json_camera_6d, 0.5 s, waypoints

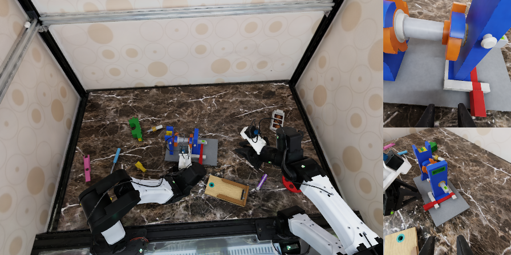R 178 74 818, -69 -15 71, 60 -67 44, 23. L -12 144 947, 11 -38 92, 99 -4 -13, 27. Camera 927, 0 -54 -84
{"right": {"position": [0.178, 0.074, 0.818], "rotation": [-0.412, -0.724, -0.553, 0.597, -0.673, 0.436], "gripper": 0.023}, "left": {"position": [-0.012, 0.144, 0.947], "rotation": [-0.084, -0.925, -0.372, 0.990, -0.037, -0.133], "gripper": 0.027}}

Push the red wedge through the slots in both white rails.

{"right": {"position": [0.178, 0.074, 0.818], "rotation": [-0.411, -0.723, -0.555, 0.595, -0.674, 0.437], "gripper": 0.024}, "left": {"position": [-0.089, 0.140, 0.953], "rotation": [-0.012, -0.756, -0.654, 0.994, 0.063, -0.090], "gripper": 0.033}}
